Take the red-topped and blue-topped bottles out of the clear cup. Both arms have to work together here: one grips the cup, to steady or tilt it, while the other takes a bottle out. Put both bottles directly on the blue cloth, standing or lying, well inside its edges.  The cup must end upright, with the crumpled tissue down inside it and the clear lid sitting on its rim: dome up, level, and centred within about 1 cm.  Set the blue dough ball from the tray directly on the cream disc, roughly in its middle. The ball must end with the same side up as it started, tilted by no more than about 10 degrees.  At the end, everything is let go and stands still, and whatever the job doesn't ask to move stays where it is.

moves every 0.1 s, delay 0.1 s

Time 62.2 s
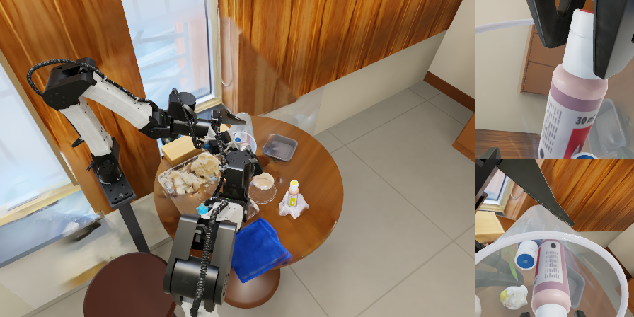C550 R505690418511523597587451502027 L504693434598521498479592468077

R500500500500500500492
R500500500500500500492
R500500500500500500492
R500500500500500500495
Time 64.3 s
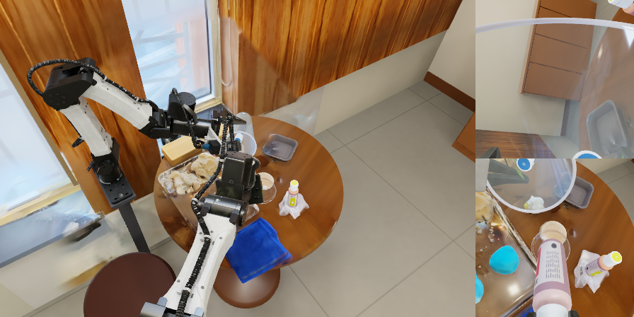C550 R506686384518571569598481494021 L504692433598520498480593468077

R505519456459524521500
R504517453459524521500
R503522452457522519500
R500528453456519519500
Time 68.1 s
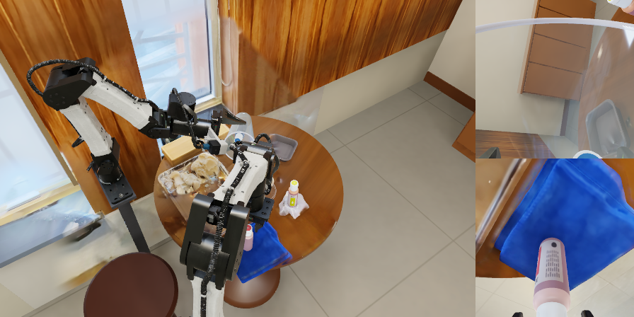C550 R508713368497599489595499467038 L504693433598521498479592468077

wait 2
R501485501503500499500
R501470502506500498500
R499450509515499496500 L500498499503500500490
R497436515524498493500 L500495499506500500490
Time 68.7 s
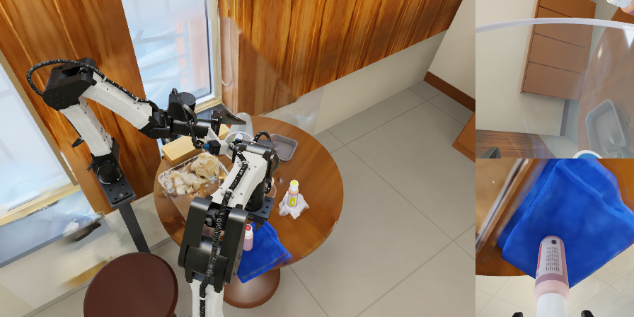C550 R508707369499600495595499467038 L504693433598521498479592468077

R494444524533495492500 L500492499508501500490
R491458532538494491500 L501491498511501499490
R489473543542492491500 L502489498512501499490
R489480552544491491500 L503488498513501499490
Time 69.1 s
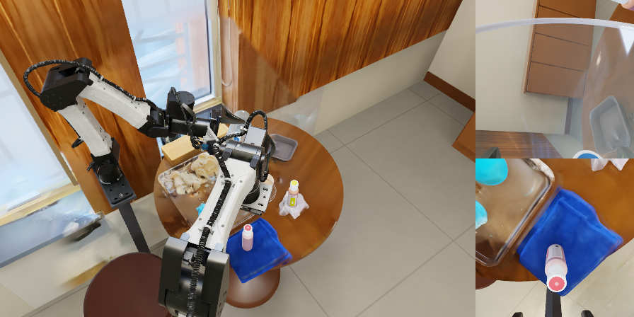C550 R506692371508596527596500470038 L503692434598521499479594474077

R492476560548491490500 L503486497513501499490
R493467565552490489500 L505483496513501498490
R493461567555490489500 L506481496513501498490
R493457568556490488500 L507479497513501497490
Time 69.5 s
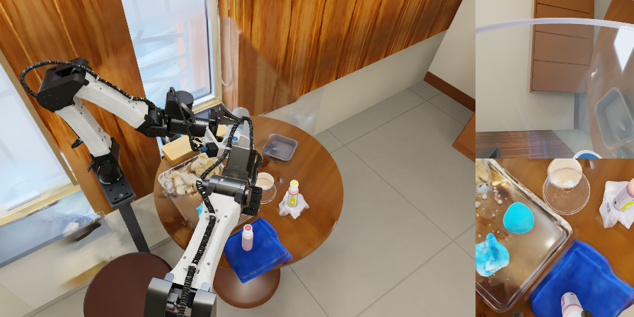C550 R503693379512582557597502476038 L502691434597523501478596482077

R494462565553490489500 L507476497514501496490
R496464563551490490500 L507475497514501496490
R497468558548491491500 L507477497511501496490
R498472555546491491500 L507480497508501497490
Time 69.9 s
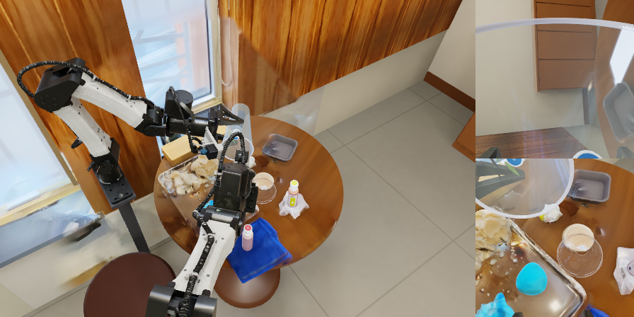C550 R502695392513554583598503483038 L502689434597522503478597492076

R498475547541492492500 L507483497505501497490
R498473540538492493500 L507483497504501497490
R498466531534494493500 L507482497503501496490
R497464525530495494500 L507482497503501496490
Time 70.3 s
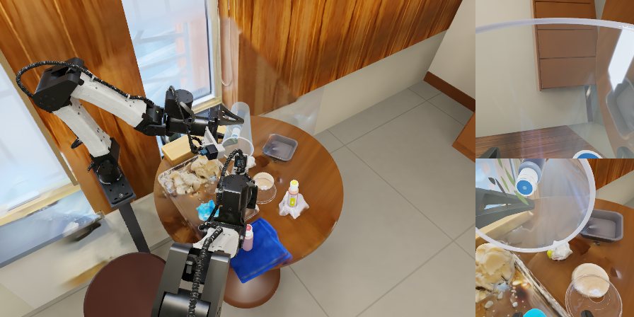C550 R502700403509529595599504490038 L503689434597523504477597496077

R497464517524496495500 L506484497502501496490
R497470512518496496500 L503491498
R497476508513497497500 L501497499
R497483506510497497500
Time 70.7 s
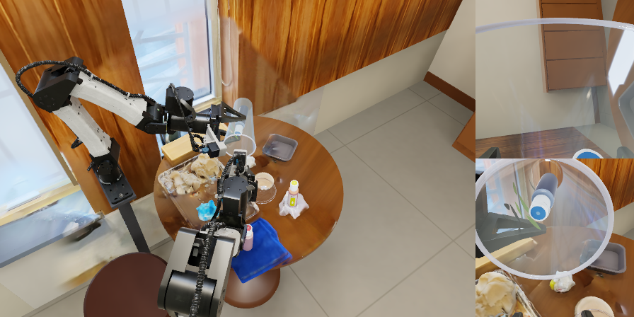C550 R502694406508516598600502492038 L504685433598520503480598498076

R498487505508498498500
R498489505508498498500
R499490504507498498500
R499490503506499498500
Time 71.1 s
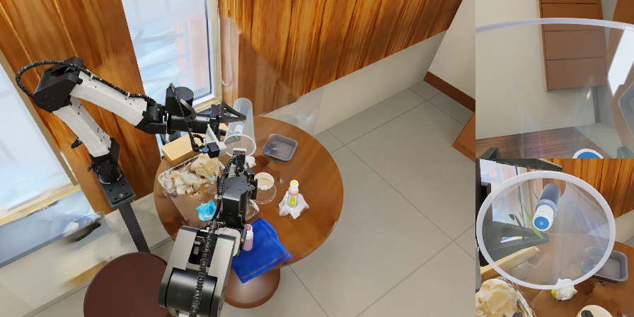C550 R501693407507513599600502493038 L504685433598520503480598498077

R500490502505499498500
R500492501503500499500
R501497501
hold
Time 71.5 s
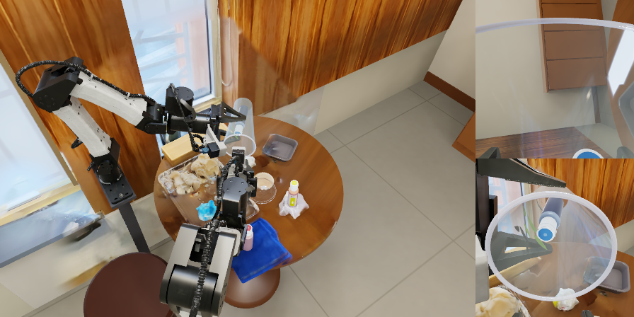C550 R501691408506508599600501494038 L504685433598520503480598498077

hold
hold
R499501500499501500495 L500495499504500499490
R497502500499501500495 L500492498508500499490
R495503500499501500492 L500487496514500499490
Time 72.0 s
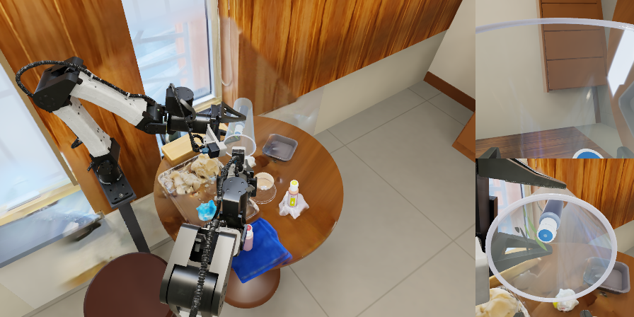C550 R501691408506508599600501494034 L504685433598519503481598500077

R495503499499501500492 L500483496518500499490
R495503499499501500492 L500485497519499500490
R496503499499501500492 L499490498519499501490
R498503499500501500492 L498496498518498503490
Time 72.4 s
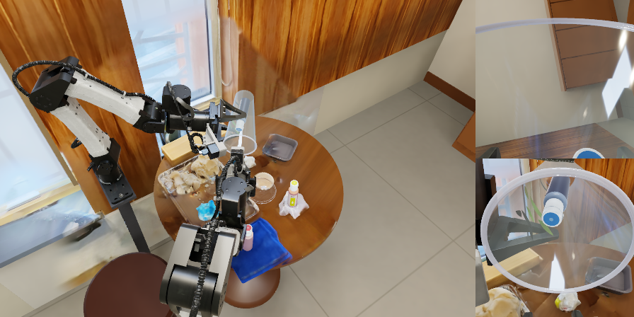C550 R500691408505508600600501495024 L505678430599514505485598514077

R498503499500501500492 L498497498517498504490
R499503499499501500493 L498497498515499503490
R498503499 L499497499514499503490
R499502499 L498499499512499503490
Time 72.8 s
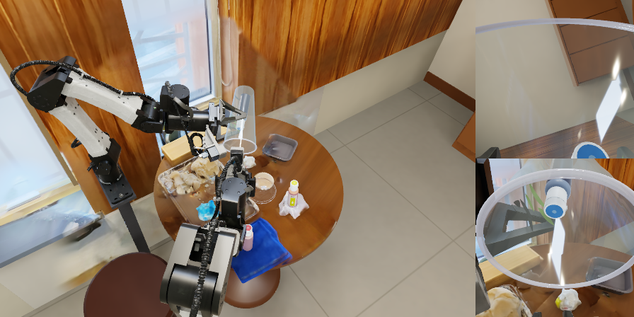C550 R500691408505508600600501495014 L504675429599513507486595529077

R500502499 L499500499510499503490
R501502499 L499501500507499503490
L499502501505499503490
L499504501503499502490
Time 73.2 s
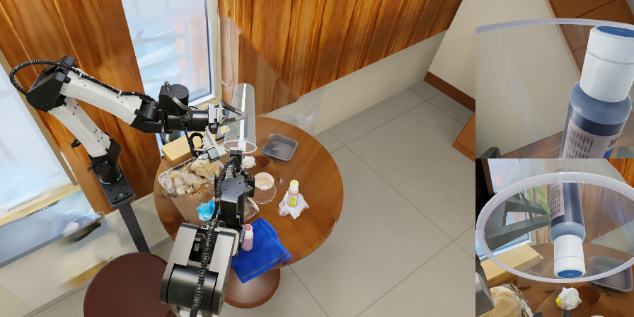C550 R499692408505509599600501494013 L504674428599513508485592537077

L499504501502499502490
L499504501
L499504501
L499507503496500503490
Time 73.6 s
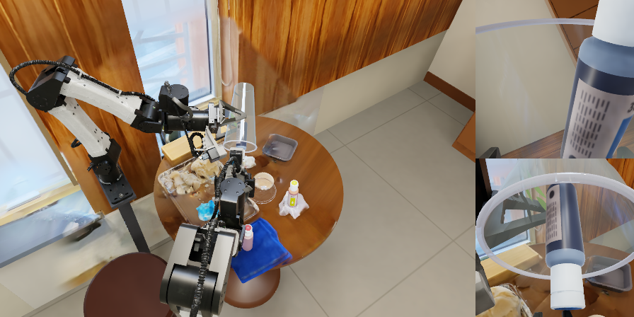C550 R500692408506509599600501494013 L504674428599513509485591538077

L499510504492500503490
L499515508484500503490
L500520510477500502490
L500527510472501503490
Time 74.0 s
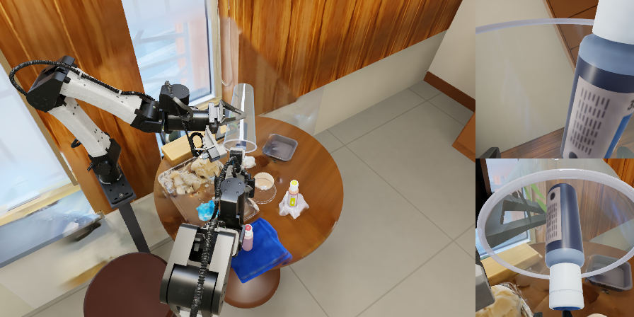C550 R500692408506509599600501494013 L504675431598514510484594530077

L500534507468502503490
L500540504468503504490
L501542502469504504490
R499495497498500500500 L500536499473504503490
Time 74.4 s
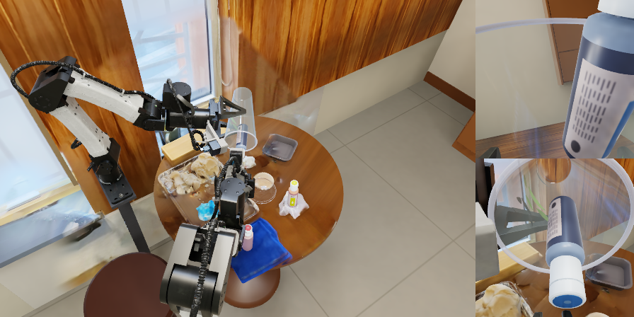C550 R500692408506510599600501494013 L504681434598518507482598504077

R499492494496500500500 L500530497476504502490
R498487489491500500500 L499522496483503501490
R498485486487500500500 L499518497488502501490
R498486487484500500500 L499516498492502501490
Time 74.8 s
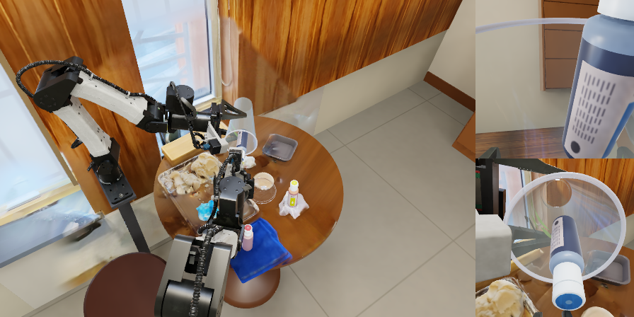C550 R499690405506514599600501494013 L505684434598519504482598490077

R499489488483500500500 L499517498494502502490
R499500492485500501500 L498518498495502502490
R500509495488501501500 L498519499495502503490
R501511498492501501500 L498517499496501503490
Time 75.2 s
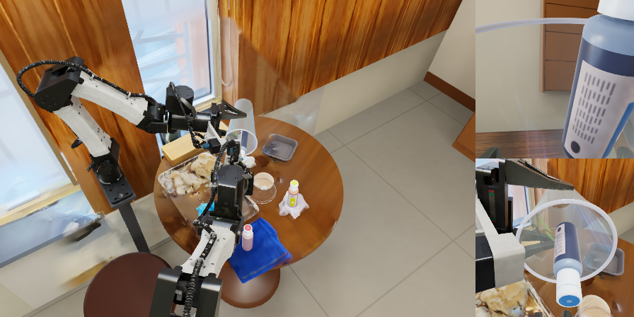C550 R498685401505526596600501494013 L504686433598519502481597486077

R501504501496501500500 L499509500
R502497502
R502494503
R502493504
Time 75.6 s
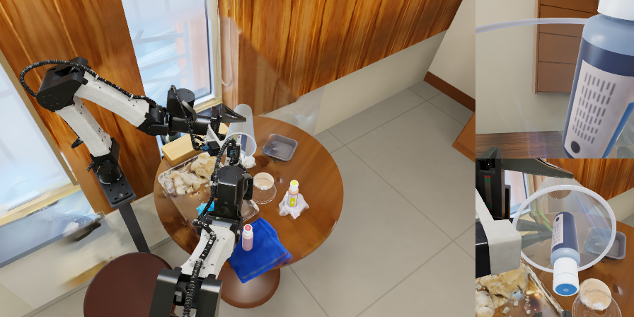C550 R498688400506531595600501494013 L504688433598520501480597484077

R501493504
R501496502
hold
hold
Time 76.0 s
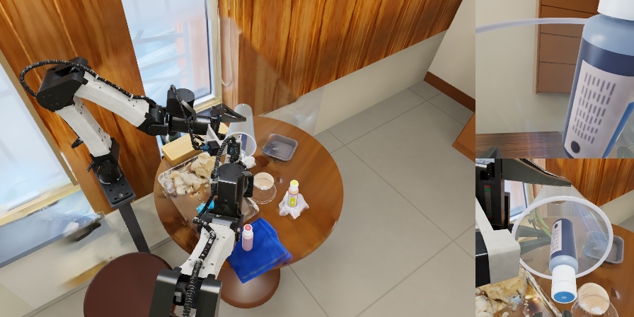C550 R498686401506530595600501493013 L504688433598520501480597484077

hold
R504497506502502500532
R507494510504505500532
R508494515504505500517
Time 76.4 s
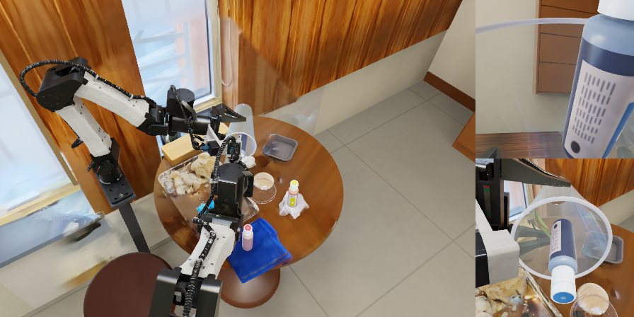C550 R499686401507530595600500492044 L504688433598520501480597484076

R507494518504504500500
R506495519504503500500
R505496519504502501500
R503500516504501501500
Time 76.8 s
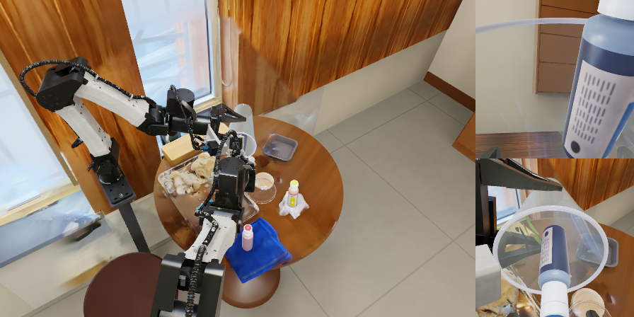C550 R501687406510530595599499489044 L504688433598520501480597484077

R502503514504501501500
R502504511505500501500
R501504509505500501500
R501502506505500501500
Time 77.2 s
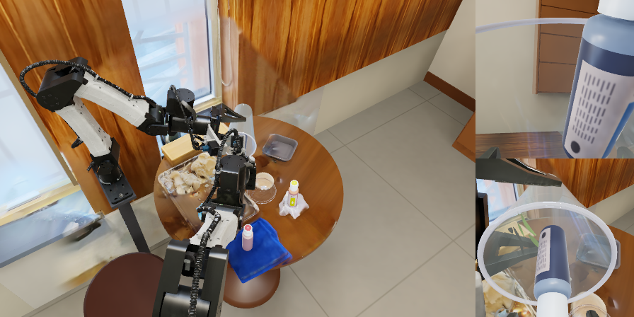C550 R501690409511530595599499489044 L504688433598520501480597484077

R500503503504500501500
R500503501503500501500
R500505500
R500506500
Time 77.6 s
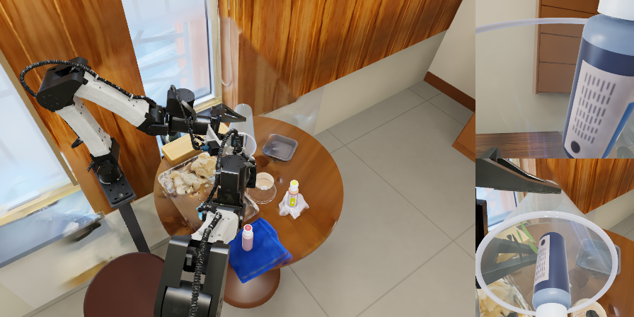C550 R502689410511528595599499489044 L504688433598520501480597484077

R500507499
R499508499
R499507499
R499508499
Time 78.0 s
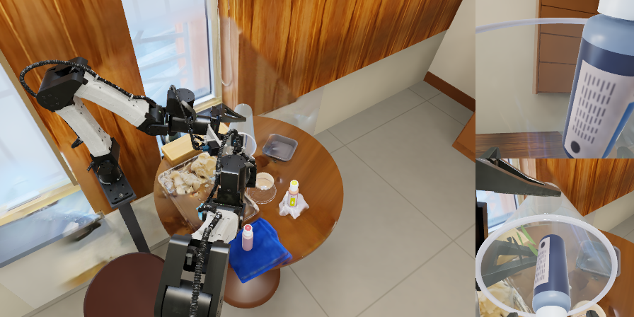C550 R502689411511527596599499489044 L504688433598520501480597484077

R499506499
R499503499
hold
hold
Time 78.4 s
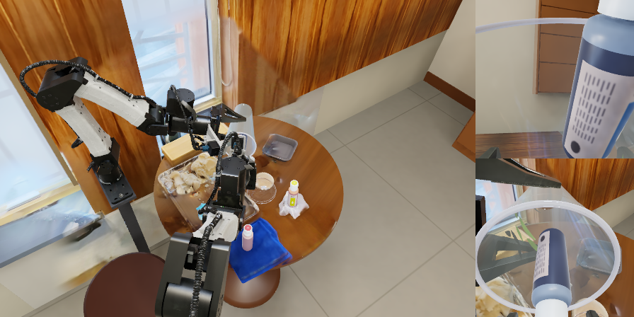C550 R502690410511527596599499489044 L504688433598520501480597484077

hold
hold
R500500500500500500495
R500500500500500500495
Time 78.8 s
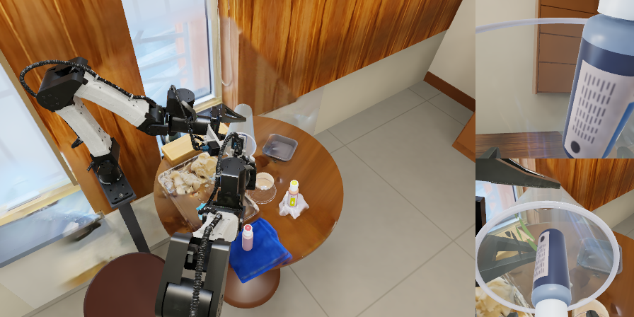C550 R502690410511527596599500489044 L504688433598520501480597484077

R500500500500500500492
R500500500500500500492
R500500500500500500492
R500500500500500500492
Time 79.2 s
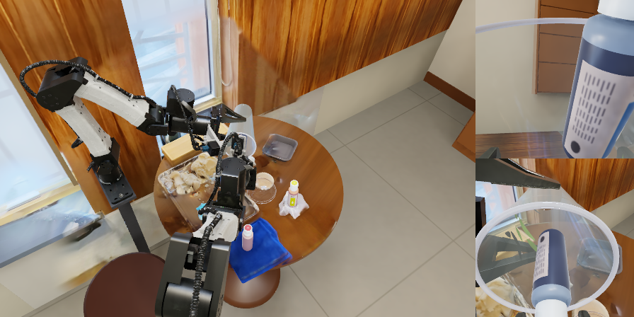C550 R502690410511527596599500489033 L504688433598521501480597484076

R500500500500500500492
R500500500500500500492
R500500500500500500492
R500500500500500500492
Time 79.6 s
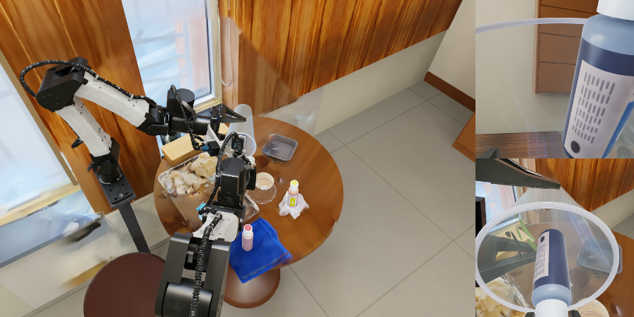C550 R502690410511527596599500489022 L504688433598521501480597484076

R500500500500500500492
R500500500500500500495
R500500500500500500495
R500500500500500500506
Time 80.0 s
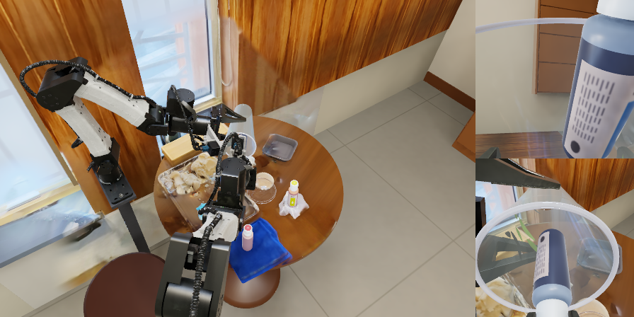C550 R502690410511527596599500489021 L504688433598521501480597484076

hold
R499497484
R498494469
R497489444499501501500
R496483428 L501496500
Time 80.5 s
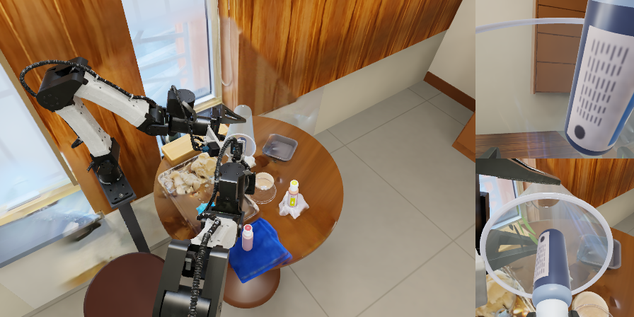C550 R500691403511527596599500489021 L504689433598522501479596484076

R506487437489507505500 L501496500
R514496453479511510500 L501496500
R521512470467516516500 L496498502498501500490
R526521474460520519500 L490500504495501502490
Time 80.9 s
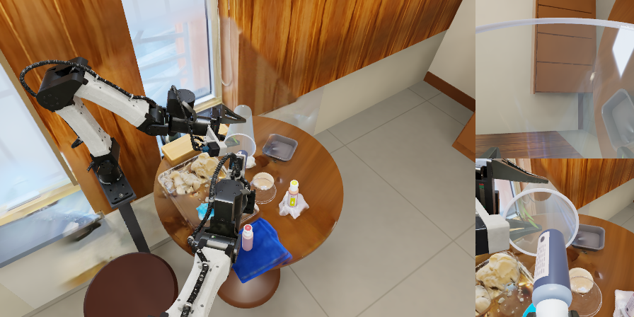C550 R501684388515532594599504483021 L504689433598522501479596484076

R528522472458523519500 L479504508490502505490
R528526467456524520500 L469508507485505509490
R527526462456524520500 L462513506481507513490
R526523459456524519500 L459519503478509516490
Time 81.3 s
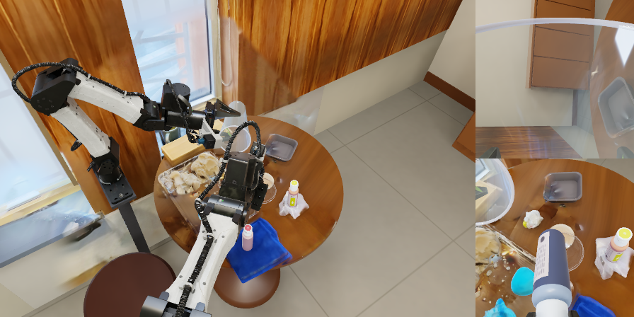C550 R510686385522569569590512459021 L497688441597524502477594476076

R524520457456524519500 L457525499476510518490
R521517455456524519500 L456529497475511519490
R517523454455521521500 L455529494474512520490
R512528453455518523500 L455528493473513519490
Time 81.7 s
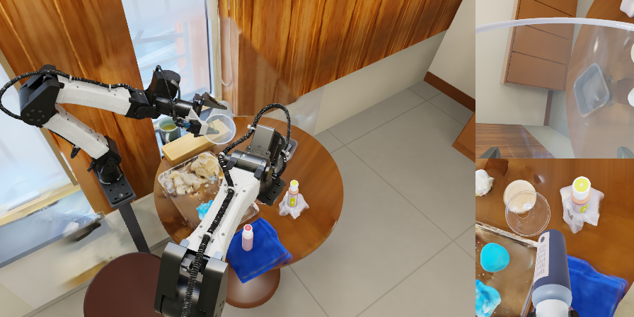C550 R520691382519592536577509436021 L486692448593536494465584459076

R503542456456511526500 L460521490476513516490
R493551459459506529500 L466510487479513512490
R486546465468503525500 L474502485483513509490
R483534470477501521500 L477500486485512507490
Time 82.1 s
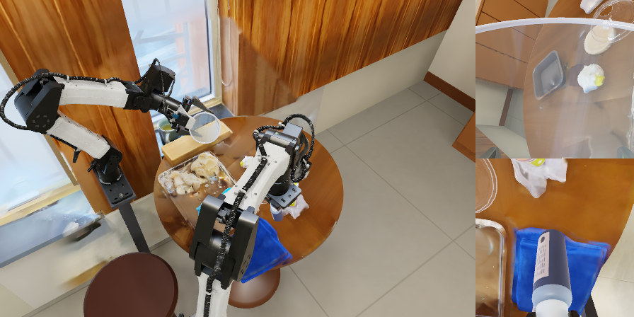C550 R524708377500600500568499427021 L475698451587547483453569446076

R484516476486500514500 L484501485488510506490
R487508478490500511500 L489500483490508504490
R488504478490499509500 L494498483492507502490
R489504478490499508500 L496496486493506501490
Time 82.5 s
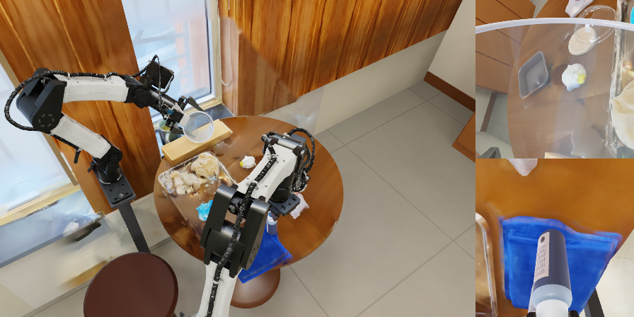C550 R523712375494600495568500426021 L472700450584549478448564444076

R490502480491499508500 L497495487494506500490
R490502480491499508500 L497495488495505500490
R490502480491499507500 L498496490495504501490
R490501480491499507500 L498498493496503501490
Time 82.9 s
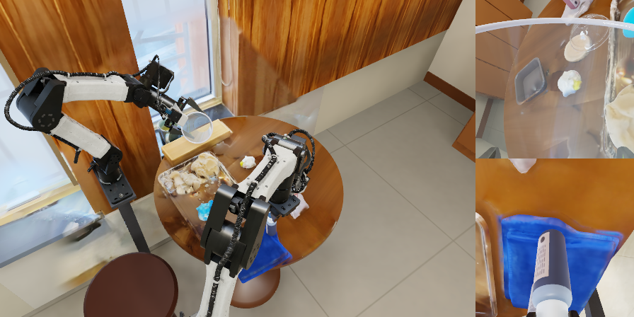C550 R523713375494600495568500426021 L471699448583548473446562444077

R490501480491499507500 L498499495497502501490
R490499481492499506500 L499501497
R491499484493499505500
R492498487494500504500
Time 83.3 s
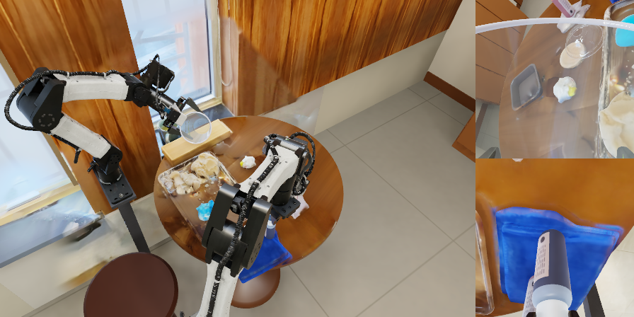C550 R522713373490599491568500427021 L471699447583548470444560443077

R495499491496500502500
R497499495
R499499498
hold
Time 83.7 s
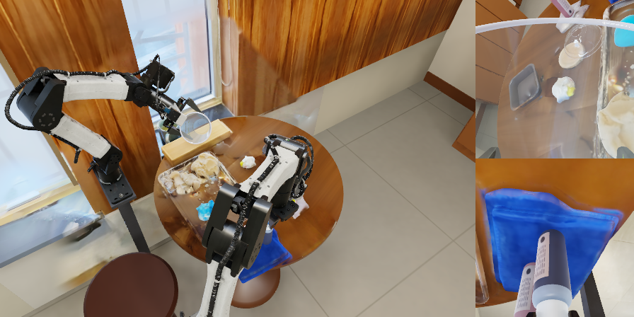C550 R520713370488598487568499427021 L471699447582548470444560443077

hold
hold
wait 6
R501499501500500500540
R501499501500500500540
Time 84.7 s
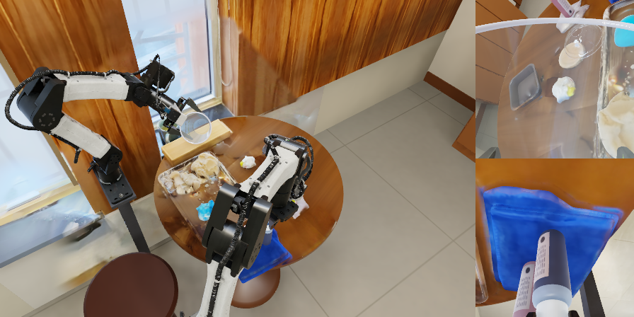C550 R520713370487598487568499427037 L471699447582548470444560443077

R501499501500500500540
R501499501500500500520
R501499501500500500512
hold
